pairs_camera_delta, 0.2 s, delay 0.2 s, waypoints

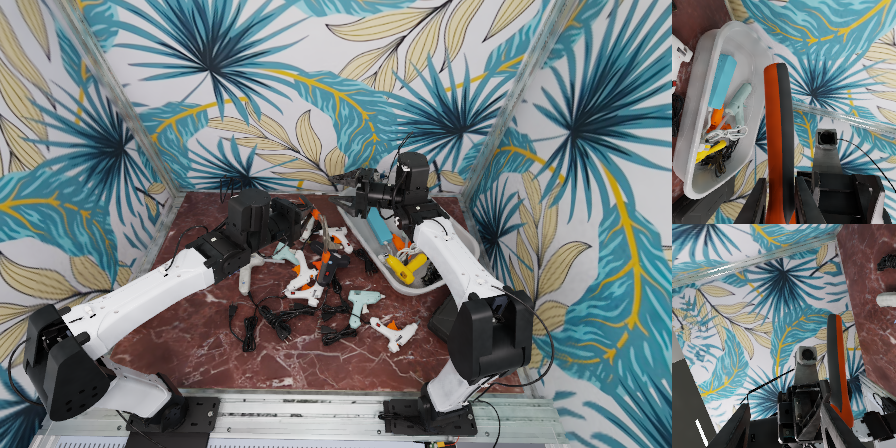R -6 -82 671, -95 -16 25, 1 82 57, 49. L -68 -32 692, 59 -36 72, 11 -85 -51, 18. Camera 832, 1 -62 -78

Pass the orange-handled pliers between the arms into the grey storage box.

R: position x=-3 y=+3 z=+2 rotation rx=+1.5 ry=-1.4 rz=-1.3 grip=+1 | L: position x=+8 y=-30 z=-37 rotation rx=+5.5 ry=+5.8 rz=-3.3 grip=-18
